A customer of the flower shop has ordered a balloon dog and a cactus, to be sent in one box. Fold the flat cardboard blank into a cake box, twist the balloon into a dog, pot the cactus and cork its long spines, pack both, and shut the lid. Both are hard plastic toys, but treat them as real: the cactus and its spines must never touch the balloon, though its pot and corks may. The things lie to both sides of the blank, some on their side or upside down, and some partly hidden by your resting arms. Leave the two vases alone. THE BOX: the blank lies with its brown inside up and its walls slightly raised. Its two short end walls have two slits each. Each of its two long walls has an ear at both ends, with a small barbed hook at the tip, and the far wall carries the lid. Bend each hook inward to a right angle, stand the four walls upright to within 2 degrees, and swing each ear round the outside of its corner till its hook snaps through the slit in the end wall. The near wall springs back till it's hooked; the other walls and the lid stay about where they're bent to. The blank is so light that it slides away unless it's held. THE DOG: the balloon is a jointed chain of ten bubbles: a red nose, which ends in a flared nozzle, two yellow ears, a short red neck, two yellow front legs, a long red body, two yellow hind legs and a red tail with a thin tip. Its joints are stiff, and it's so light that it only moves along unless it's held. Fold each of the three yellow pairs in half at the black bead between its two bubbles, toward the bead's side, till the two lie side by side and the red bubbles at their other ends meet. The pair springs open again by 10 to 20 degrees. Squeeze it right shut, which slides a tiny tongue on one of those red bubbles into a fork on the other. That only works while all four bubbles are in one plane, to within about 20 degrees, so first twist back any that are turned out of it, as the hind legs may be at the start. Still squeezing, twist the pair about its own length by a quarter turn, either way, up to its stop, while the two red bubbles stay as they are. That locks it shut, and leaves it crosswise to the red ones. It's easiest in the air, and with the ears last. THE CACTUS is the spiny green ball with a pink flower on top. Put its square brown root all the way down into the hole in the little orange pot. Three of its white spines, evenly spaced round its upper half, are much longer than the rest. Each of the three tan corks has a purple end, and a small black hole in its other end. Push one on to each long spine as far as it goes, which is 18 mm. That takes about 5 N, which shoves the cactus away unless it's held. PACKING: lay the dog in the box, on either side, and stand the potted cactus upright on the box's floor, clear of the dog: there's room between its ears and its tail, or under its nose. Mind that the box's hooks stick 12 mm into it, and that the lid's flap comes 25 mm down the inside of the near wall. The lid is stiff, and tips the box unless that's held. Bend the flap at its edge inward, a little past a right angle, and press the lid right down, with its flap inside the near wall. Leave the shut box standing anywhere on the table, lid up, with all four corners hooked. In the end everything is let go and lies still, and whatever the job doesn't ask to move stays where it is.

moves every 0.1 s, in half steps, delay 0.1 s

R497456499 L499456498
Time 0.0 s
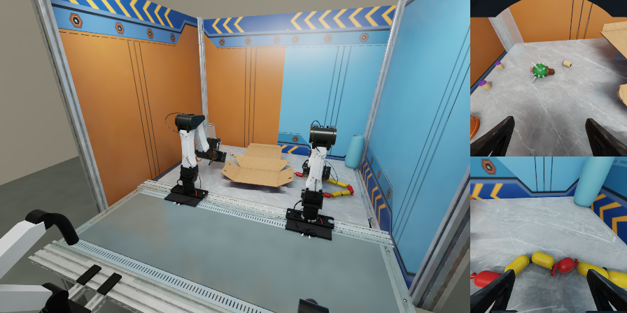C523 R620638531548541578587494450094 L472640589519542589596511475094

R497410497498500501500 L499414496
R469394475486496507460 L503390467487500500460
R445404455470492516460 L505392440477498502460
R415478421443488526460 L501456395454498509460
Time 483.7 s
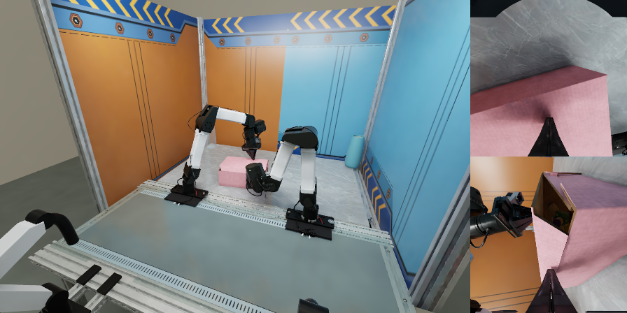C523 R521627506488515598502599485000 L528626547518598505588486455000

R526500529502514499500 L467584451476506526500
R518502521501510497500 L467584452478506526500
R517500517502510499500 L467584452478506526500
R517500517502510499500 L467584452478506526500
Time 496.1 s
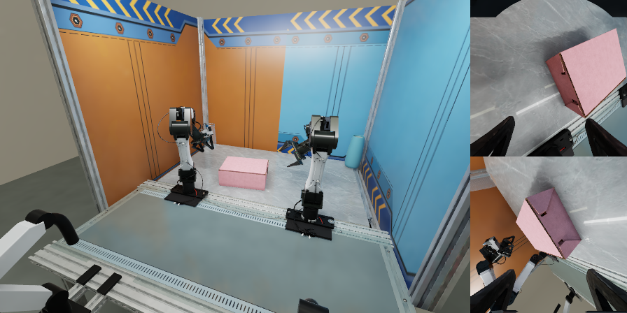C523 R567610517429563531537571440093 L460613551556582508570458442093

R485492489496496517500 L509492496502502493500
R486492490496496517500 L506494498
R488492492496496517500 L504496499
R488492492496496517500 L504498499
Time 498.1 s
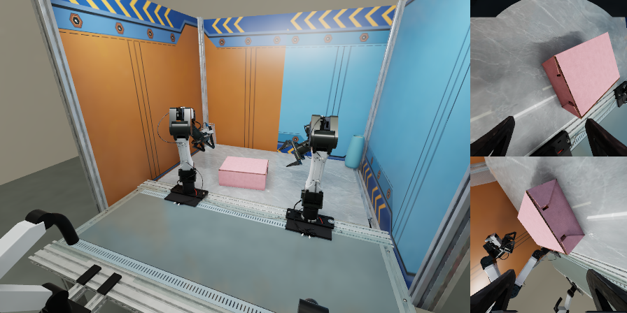C523 R566609515425559528534572440093 L462612551559580508568456441093

hold
hold
hold
hold
hold
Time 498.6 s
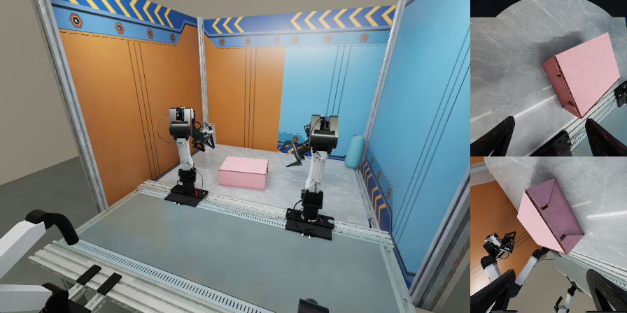C523 R566609515424559528534572439093 L462612551559580508568456441093

hold
hold
hold
hold
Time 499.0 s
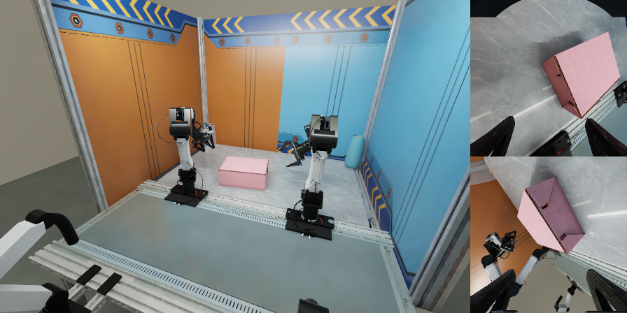C523 R566609515424559528534572439093 L462612551559580508568456441093

hold
hold
hold
hold
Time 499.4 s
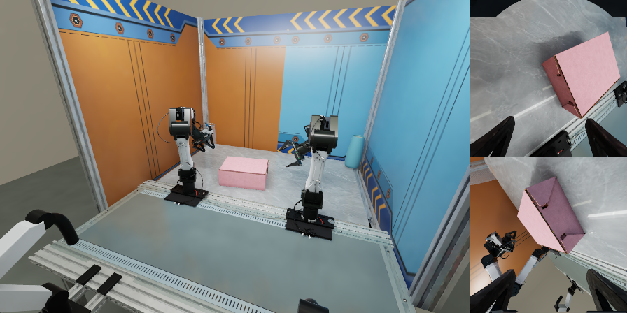C523 R566609515424559528533572439093 L462612551559580508568456441093

done
